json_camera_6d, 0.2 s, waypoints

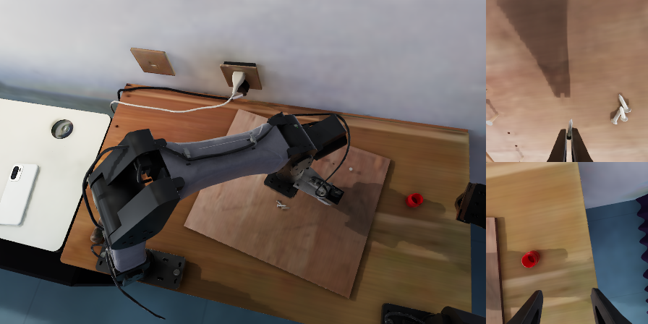R 432 83 580, 22 2 98, 92 32 -21, 51. L 105 41 715, 14 29 95, -51 84 -18, 6. Camera 738, -10 -33 -94
{"right": {"position": [0.432, 0.083, 0.580], "rotation": [0.317, -0.947, -0.047, 0.924, 0.320, -0.212], "gripper": 0.051}, "left": {"position": [0.105, 0.041, 0.715], "rotation": [0.847, 0.461, -0.266, -0.514, 0.838, -0.183], "gripper": 0.006}}

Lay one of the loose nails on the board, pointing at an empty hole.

{"right": {"position": [0.432, 0.083, 0.580], "rotation": [0.317, -0.947, -0.046, 0.923, 0.320, -0.212], "gripper": 0.052}, "left": {"position": [0.091, 0.029, 0.708], "rotation": [0.960, 0.212, -0.183, -0.256, 0.927, -0.273], "gripper": 0.001}}
